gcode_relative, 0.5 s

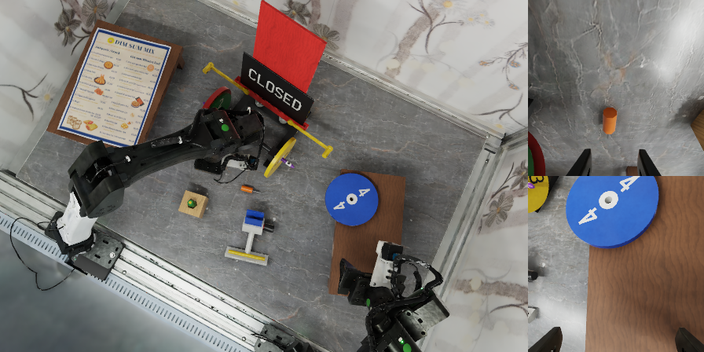R 260 -329 152, 48 36 -80, 34 -92 -21, 88. L 332 116 61, -8 25 -96, -97 -26 1, 37. Camera 203 -118 1022, 16 9 -98, 46 -89 -1

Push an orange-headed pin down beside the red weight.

T1 G91 G1 X0.0 Y0.0 Z0.0 A0.0 B0.0 C0.0 S88.5
T2 G91 G1 X-1.2 Y0.0 Z-15.9 A0.5 B0.2 C-0.3 S38.4
